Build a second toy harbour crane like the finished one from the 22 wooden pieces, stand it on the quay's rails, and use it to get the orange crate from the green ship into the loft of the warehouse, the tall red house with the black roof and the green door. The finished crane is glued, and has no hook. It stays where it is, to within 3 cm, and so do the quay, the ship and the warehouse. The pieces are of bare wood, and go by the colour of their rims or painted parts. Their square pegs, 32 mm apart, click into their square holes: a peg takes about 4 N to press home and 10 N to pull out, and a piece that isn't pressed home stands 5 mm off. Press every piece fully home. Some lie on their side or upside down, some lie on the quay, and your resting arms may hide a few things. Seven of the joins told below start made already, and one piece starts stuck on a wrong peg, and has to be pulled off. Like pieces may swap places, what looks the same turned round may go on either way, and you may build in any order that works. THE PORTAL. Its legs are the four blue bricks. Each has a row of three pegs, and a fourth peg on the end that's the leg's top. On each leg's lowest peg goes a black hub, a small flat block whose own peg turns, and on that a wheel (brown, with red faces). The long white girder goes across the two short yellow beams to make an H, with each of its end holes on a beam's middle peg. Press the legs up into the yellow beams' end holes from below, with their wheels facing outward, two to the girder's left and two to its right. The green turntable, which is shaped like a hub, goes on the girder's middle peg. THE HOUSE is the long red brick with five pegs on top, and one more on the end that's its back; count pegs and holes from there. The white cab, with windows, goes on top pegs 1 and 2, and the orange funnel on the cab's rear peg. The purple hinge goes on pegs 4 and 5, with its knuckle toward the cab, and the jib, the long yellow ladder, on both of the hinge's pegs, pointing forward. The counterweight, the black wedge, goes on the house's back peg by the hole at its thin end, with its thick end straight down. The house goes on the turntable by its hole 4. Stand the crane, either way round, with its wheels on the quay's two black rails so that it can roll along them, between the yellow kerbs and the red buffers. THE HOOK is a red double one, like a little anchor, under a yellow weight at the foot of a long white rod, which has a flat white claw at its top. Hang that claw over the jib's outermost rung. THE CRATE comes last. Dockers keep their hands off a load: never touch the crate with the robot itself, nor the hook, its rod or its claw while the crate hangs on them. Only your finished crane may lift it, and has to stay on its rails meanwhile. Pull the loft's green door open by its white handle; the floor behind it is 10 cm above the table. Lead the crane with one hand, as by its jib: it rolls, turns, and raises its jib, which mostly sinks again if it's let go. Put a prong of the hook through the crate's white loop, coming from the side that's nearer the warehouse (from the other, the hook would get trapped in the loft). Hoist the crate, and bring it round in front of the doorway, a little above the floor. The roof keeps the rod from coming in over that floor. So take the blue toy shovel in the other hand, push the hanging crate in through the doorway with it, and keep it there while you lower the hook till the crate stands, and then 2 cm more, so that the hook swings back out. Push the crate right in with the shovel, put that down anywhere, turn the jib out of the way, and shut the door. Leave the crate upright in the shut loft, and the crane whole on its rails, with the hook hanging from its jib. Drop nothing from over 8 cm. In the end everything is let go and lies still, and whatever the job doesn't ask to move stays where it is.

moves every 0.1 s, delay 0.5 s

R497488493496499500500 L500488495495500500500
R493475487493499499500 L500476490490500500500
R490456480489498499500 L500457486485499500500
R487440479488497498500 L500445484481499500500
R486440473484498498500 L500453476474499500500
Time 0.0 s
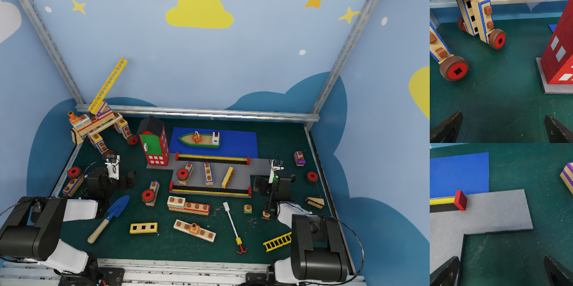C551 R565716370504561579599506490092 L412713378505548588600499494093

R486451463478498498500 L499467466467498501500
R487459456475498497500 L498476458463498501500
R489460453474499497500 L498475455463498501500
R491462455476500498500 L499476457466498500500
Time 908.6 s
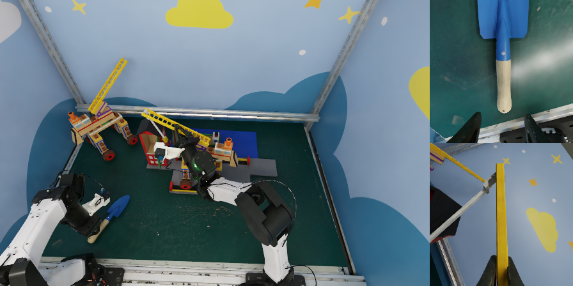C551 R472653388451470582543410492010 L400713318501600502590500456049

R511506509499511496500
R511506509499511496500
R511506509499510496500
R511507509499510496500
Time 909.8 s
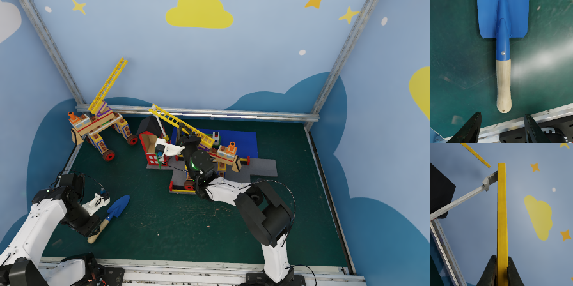C551 R477654391464473589536408487010 L400713318501600502590500456049

R514507510498510496500
R514507510498510495500
R515508510498511495500
R516508510498511495500
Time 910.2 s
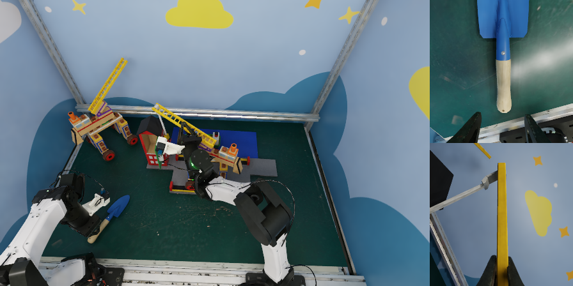C551 R479655393470475592532407485010 L400713318501600502590500456049

R516508510499511495500
R516508510498511496500
R516508510498511496500
R517508510498511496500
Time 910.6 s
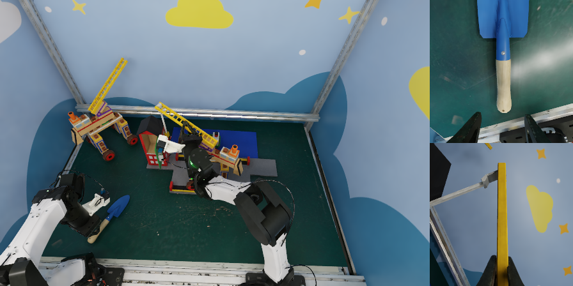C551 R480655394474477594530406485010 L400713318501600502590500456049

R517508510498510495500
R517509510498511495500
R515508509498509496500
R512507507498507496500
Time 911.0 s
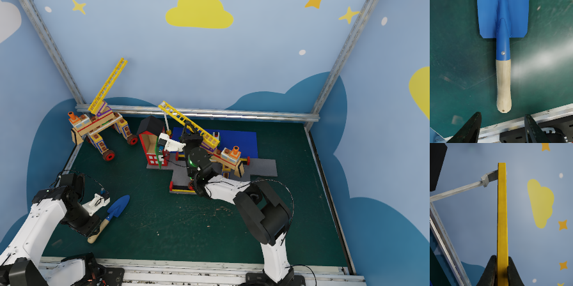C551 R483656395480478596527405484010 L400713318501600502590500456049

R510507506498505496500
R509507505498505497500
R509506505499505497500
R509506505499505497500
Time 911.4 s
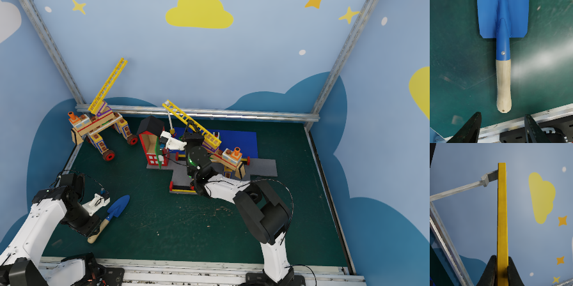C551 R485657397485480597525404484010 L400713318501600502590500456049

R509506505499504497500
R509506505499504497500
R508506505499504497500
R508506505499504497500
